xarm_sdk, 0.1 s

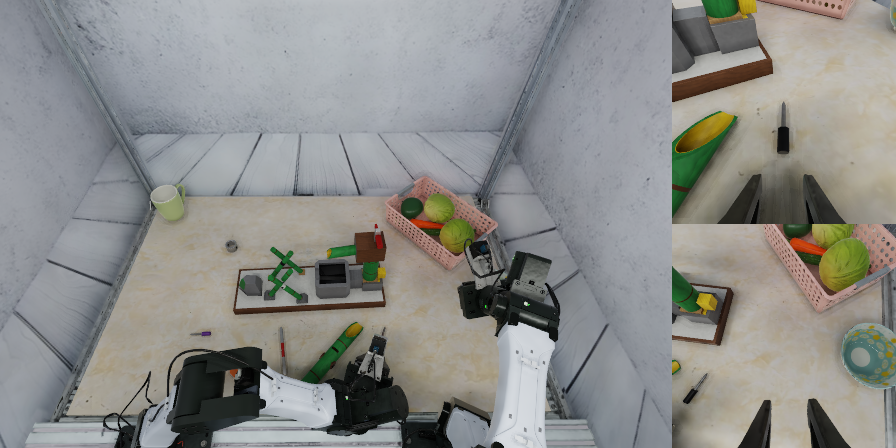R 258 -355 202, 66 11 -74, 17 -99 0, 26. L 169 -159 35, 81 -31 -50, -36 -93 0, 31. Camera -127 -64 881, 65 0 -76, -1 -100 0
right.set_servo_cartesian([258.4, -355.4, 201.8, 179.7, -42.1, 10.1])
right.set_gripper_position(235)
left.set_servo_cartesian([169.5, -158.6, 35.3, 179.8, -60.1, -21.0])
left.set_gripper_position(286)

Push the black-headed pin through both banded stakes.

left.set_servo_cartesian([181.3, -162.9, 27.6, 179.6, -60.1, -20.8])
left.set_gripper_position(290)
